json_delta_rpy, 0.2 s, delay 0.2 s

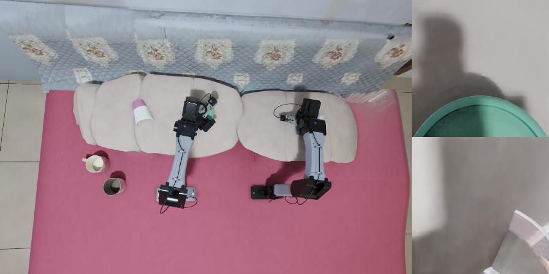R 361 -388 193, 25 -53 -81, 94 -6 34, 92. L 383 113 209, 43 -46 -78, -72 -69 1, 92. Camera 117 200 1220, 15 -9 -98, -1 -100 9

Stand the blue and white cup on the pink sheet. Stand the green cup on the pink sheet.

{"right": {"position": {"x": -0.3, "y": -0.5, "z": -0.1}, "rotation": {"roll": -0.1, "pitch": -0.1, "yaw": 0.2}, "grip": 0.65}, "left": {"position": {"x": -0.1, "y": 0.5, "z": 0.0}, "rotation": {"roll": -0.1, "pitch": 0.1, "yaw": 0.1}, "grip": 0.65}}
